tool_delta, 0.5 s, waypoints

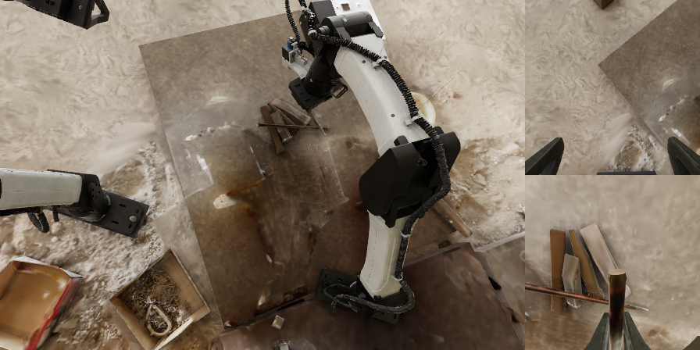R 174 616 338, 0 100 4, 84 -2 54, 13. L -253 405 374, 16 89 43, 94 -1 -33, 94. Camera 701, 11 96 25, 99 -11 0

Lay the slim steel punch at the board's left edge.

R511383505501501423487
